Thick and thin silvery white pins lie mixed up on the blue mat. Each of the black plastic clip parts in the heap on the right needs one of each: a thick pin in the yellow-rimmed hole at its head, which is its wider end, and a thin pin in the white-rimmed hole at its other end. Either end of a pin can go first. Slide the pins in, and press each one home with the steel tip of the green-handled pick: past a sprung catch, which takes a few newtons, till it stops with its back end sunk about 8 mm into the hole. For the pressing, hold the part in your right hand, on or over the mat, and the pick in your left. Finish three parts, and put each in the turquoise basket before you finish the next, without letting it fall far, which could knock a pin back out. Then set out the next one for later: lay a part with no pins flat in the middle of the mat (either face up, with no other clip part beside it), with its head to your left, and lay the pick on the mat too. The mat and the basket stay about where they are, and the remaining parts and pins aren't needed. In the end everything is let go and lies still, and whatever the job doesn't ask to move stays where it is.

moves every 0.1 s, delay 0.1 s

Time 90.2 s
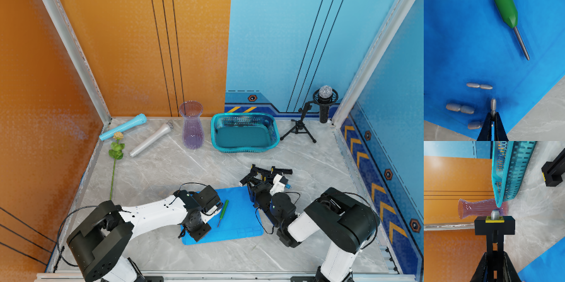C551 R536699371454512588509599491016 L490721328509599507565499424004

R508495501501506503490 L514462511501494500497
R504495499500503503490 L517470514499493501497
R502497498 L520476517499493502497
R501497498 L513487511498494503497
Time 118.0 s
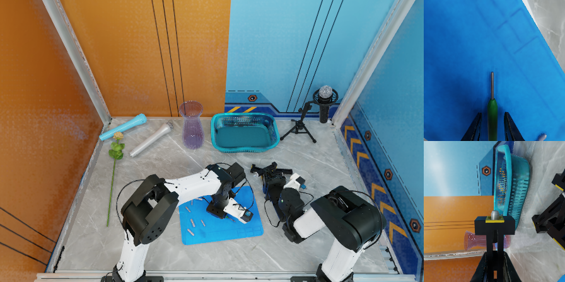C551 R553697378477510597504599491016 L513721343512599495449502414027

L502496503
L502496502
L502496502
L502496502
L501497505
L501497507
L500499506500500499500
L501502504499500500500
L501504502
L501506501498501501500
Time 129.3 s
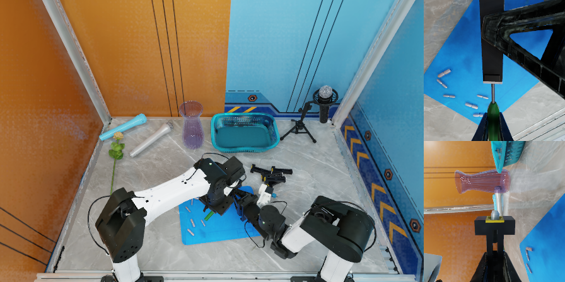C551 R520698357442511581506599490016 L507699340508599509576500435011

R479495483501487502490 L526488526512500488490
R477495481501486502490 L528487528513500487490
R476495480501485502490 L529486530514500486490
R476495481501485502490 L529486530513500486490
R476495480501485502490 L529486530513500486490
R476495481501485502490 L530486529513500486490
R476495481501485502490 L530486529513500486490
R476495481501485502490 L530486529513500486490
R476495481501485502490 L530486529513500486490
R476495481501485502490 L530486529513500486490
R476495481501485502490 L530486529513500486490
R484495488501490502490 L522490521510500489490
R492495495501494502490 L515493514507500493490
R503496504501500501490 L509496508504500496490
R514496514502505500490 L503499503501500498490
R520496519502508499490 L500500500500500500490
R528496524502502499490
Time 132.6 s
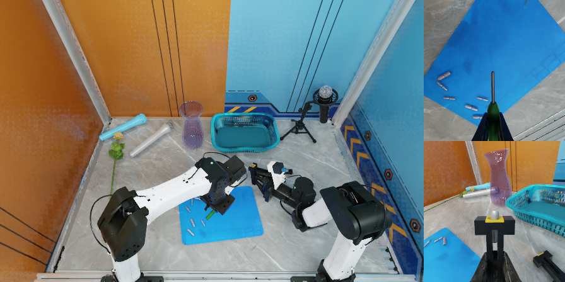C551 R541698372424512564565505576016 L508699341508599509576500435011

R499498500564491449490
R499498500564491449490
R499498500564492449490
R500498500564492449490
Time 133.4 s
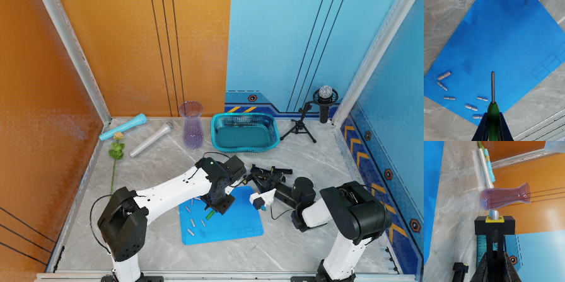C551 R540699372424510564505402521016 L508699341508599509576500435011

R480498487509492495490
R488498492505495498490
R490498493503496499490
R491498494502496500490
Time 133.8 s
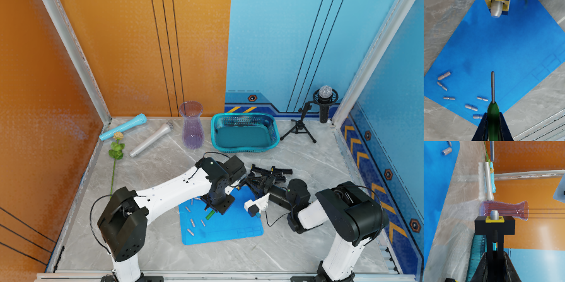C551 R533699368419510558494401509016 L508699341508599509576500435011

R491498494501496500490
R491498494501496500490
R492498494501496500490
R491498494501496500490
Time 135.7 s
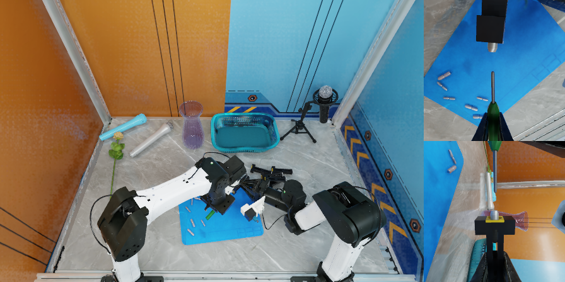C551 R528699364415510552493401508016 L508699341508599509576500435011

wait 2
R498498498 L500500500499498499490
R496498496500499501490 L500500500499496499490
R493499494500498501490 L500500500499496499490
R493498494 L501500499499497499490
R496498496
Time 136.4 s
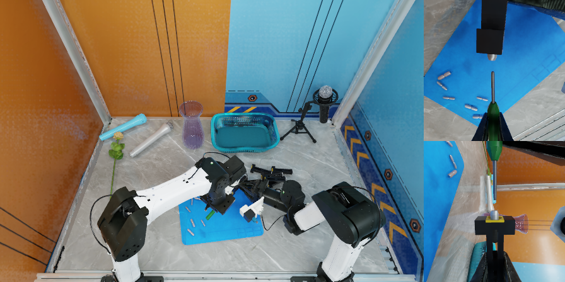C551 R526699363414510550493401508016 L508699341508599509576500435011

R499498499
R502498501
R502498501
R502498501
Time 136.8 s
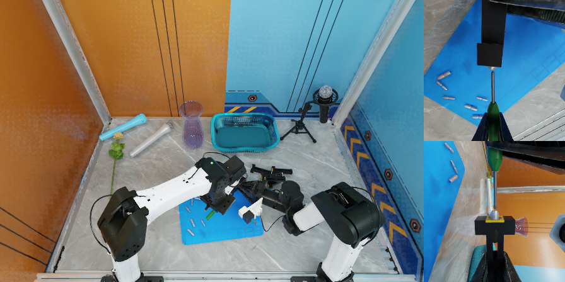C551 R525699362413510549493401508016 L508699341508599509577500436011

R502498501
R502498501
R502498501
hold
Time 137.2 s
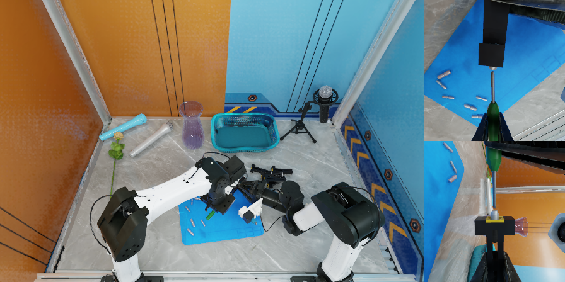C551 R525698362413510549493401507016 L508699341508599509578499437011

hold
hold
hold
hold
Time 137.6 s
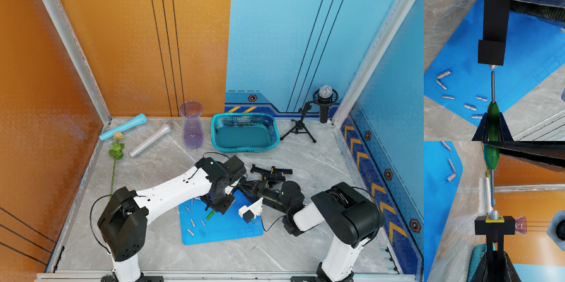C551 R525698362414509550494400508016 L508699341508599509578499437011

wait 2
R498501499501498499490
R497501498
R495501496501497499490
R494501496501497499490
R493501493501496499490 L502499502502500499490
R492501492501495499490 L505498505503500498490
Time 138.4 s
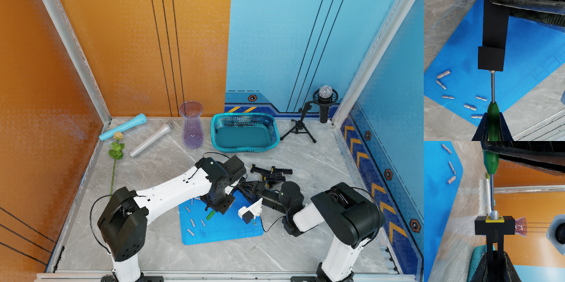C551 R525698361413509549494400508016 L508699341508599509578499437011

R493501492501495499490 L505498505503500498490
R491501489501493499490 L507497508504500496490
R489501487501492499490 L510496510505500495490
R488502484500491499490 L512495512506500494490
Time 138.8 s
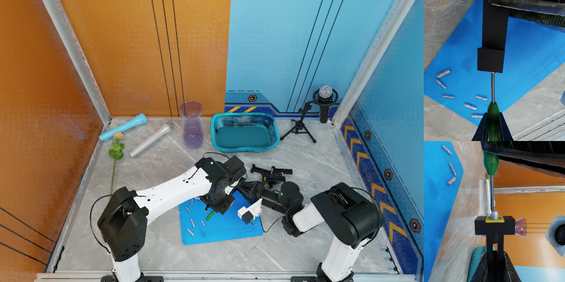C551 R524698361413509549494400507016 L508699341508599508578499437011

R487502482500490500490 L514494514507500493490
R488502482500489500490 L515493515507500493490
R488502482500489500490 L515493515507500493490
R487502480500488500490 L517491517508500492490
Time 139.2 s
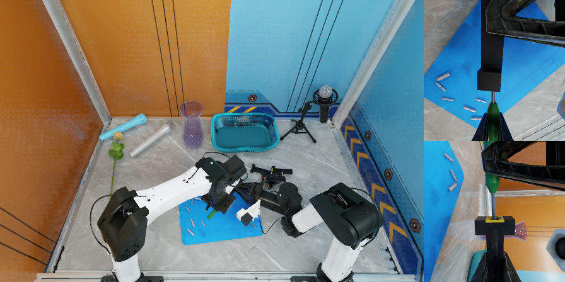C551 R522698359412509547493400507016 L509698342509599510578499437011

R486503478500487500490 L519490520509500491490
R486503477500486500490 L520489521510499491490
R485503475499485500490 L522488523511499490490
R484503473499484500490 L524487525512499488490
R483503471499483500490 L526486526512500487490
R483503471499483500490 L526486526512500488490
R483503472499484500490 L526486526512500488490
R483503472499484500490 L526486526512499488490
R483503472499484500490 L526486526512499488490
R484503472499484500490 L526486526512500487490
R484503472499484500490 L527486526512500487490
R484503472499484500490 L527486526512500487490
R484503472499484500490 L527486526512499487490
R490502481500488500490 L519490518509499491490
R496502490500493499490 L511494511505500495490
R505502501500499499490 L505497505503500497490
R515501512500504499490 L500499499500500500490
R520501518500507499490 L496501496499500502490
R525502521495511502490 L495501496
R527503521490513506490 L496501497
R527503522486516509490 L496501498
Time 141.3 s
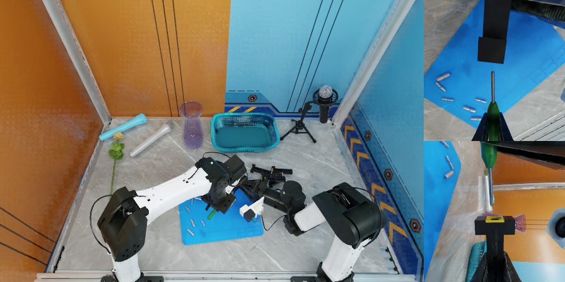C551 R527697363415509552495401509016 L509698342510599510578499437011

R528501523484517510490 L497501498
R524499526483518511490 L497501498
R522498528482519512490 L497501498
R518497531481519512490 L496501498
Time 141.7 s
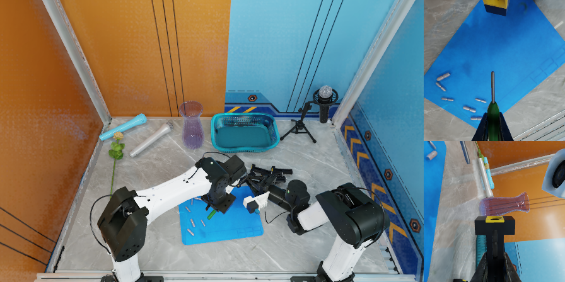C551 R533697368422509562505402520016 L509698342509599510578499437011

R516496535480520512490 L496501498
R515493538480520512490 L497501498
R514495538480520512490 L497501498
R513498537479520511490 L497501498
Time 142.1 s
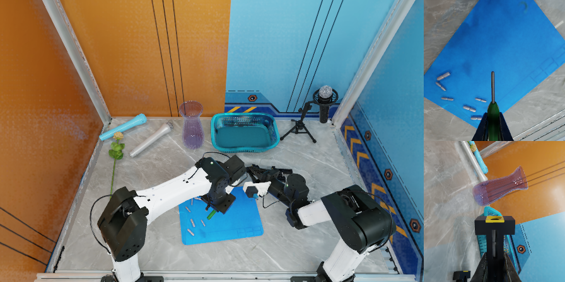C551 R537694378434512574524409535016 L509698342509599509578499437011

R513500536478520511490 L497501498
R513500535479520511490 L498501498
R513499534479520511490 L498501498
R512500533479520511490 L498501498
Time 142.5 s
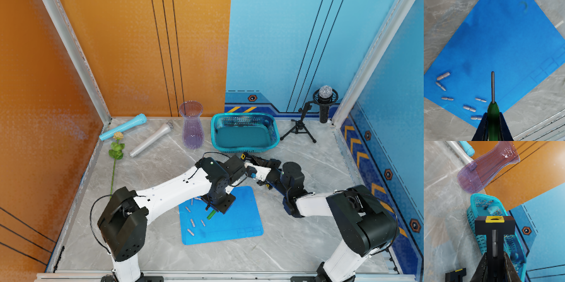C551 R540691388447519583541420544016 L509698342509599509578499437011

R511500533479519511490 L497501499
R510501532479519511490 L497501499
R510504531479519511490 L498501499
R511510531478519511490 L498501499
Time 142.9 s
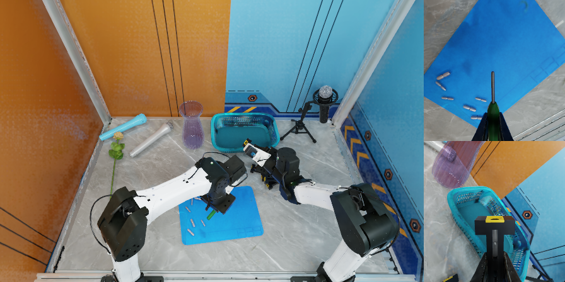C551 R543687399460527588559434547016 L508698342509599509578499437011

R511517530477519511490 L498501499
R511520530476519510490 L498501499
R512519530476519510490 L498501499
R513518530477519510490 L498501499
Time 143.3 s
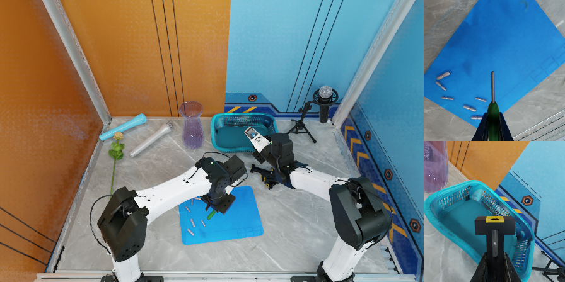C551 R544686408471538588574450546016 L508698341509599509578499437011

R513519529477519511490 L498501499
R516522528477520510490 L498501499
R518523528476520510490
R519523528476520510490
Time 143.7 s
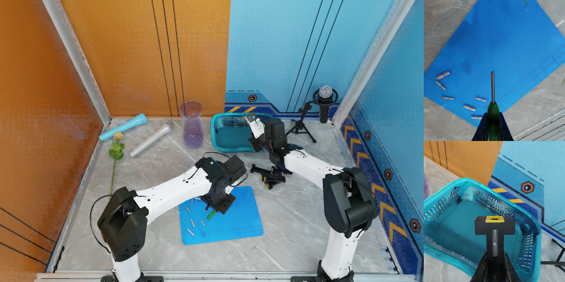C551 R544686417479549585584466541016 L508698341509599509578499437011

R518523527476520510490
R518525525476520510490 L504512500500502500490
R518527522476520510490 L509524501500505500490
R517529516477518509490 L514536503500507500490
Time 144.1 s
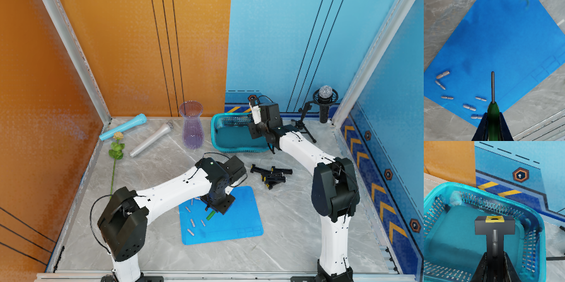C551 R547686430487562577595485528016 L508700341508599508578499437011

R517531511478517508490 L521543505501510499490
R516531506479515506490 L523542505502511498490
R514541507481511503490 L520533505502509497490
R513551509483507501490 L517525505502506496490
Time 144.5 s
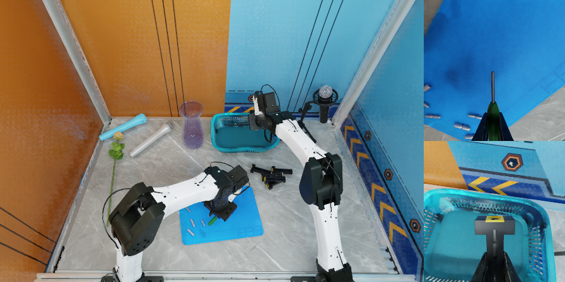C551 R548689437491572569599498515016 L510713341505600506574500433011

R512559509484505499490 L513519505502504496490
R511561506486503499490 L510519504502503497490
R510554503489501499490 L508519502502503498490
R508543500492500499490 L507518502501503498490
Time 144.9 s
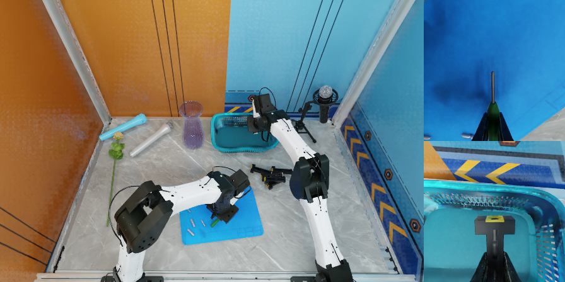C551 R550703440495579561600499510016 L512719342507600507573500431011

R507534503494500500490 L507515501501503498490
R506528503495500500490 L506510502501503498490
R506529503496500500490 L505506501501503498490
R507526501497500500490 L505504501501503499490
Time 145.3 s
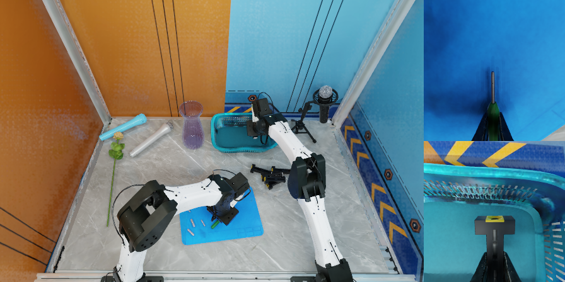C551 R550710441495581558600499509016 L513722342507599508572500431011

R507523501 L504504500
R507522501 L504504500
R506515503 L504504500
R506512504 L504504500
